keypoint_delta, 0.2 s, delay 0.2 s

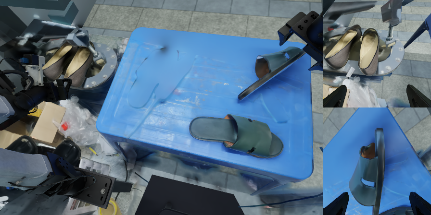R 294 442 322, 0 99 16, 60 13 -79, 92. L -435 522 350, 9 59 80, 99 2 -13, 92. Camera 708, -12 91 40, 99 13 0

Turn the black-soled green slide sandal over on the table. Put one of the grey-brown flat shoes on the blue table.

R491498516502495511487504502 L464592506521459511523470524
